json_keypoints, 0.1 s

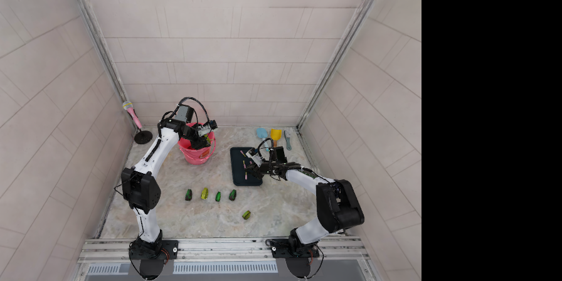R 346 -140 96, 36 67 -65, -76 61 21, 22. L 419 78 251, 32 -60 -73, 94 26 20, 60. Camera -127 66 892, 65 -1 -76, -1 -100 0
{"right": {"points": [302.3, -220.3, 173.7, 361.8, -152.6, 91.7, 330.1, -126.9, 100.5]}, "left": {"points": [380.8, 149.8, 338.8, 457.2, 88.1, 259.0, 381.7, 67.0, 243.3]}}

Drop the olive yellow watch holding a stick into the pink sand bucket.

{"right": {"points": [303.6, -235.7, 163.9, 392.0, -202.2, 87.0, 371.3, -165.7, 90.6]}, "left": {"points": [430.6, 171.2, 331.3, 505.3, 106.7, 254.8, 440.5, 86.5, 240.0]}}
